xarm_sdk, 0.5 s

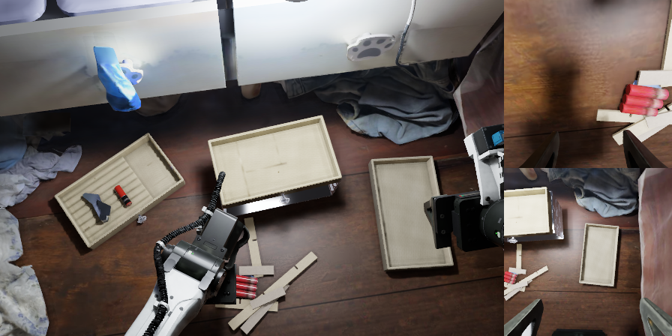R 269 -288 323, 48 2 -88, 2 -100 -1, 94. L 233 94 63, -1 1 -100, -14 -99 -1, 60. Camera 143 26 967, 32 -5 -95, -14 -99 0
right.set_servo_cartesian([269.4, -287.8, 322.6, -179.5, -28.9, 1.0])
right.set_gripper_position(850)
left.set_servo_cartesian([232.7, 94.4, 62.9, -179.6, 0.7, -8.0])
left.set_gripper_position(539)

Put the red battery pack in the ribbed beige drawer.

right.set_servo_cartesian([269.3, -287.8, 322.7, -179.5, -28.9, 1.0])
left.set_servo_cartesian([230.5, 47.3, 60.8, -179.6, 0.1, -12.7])
left.set_gripper_position(546)
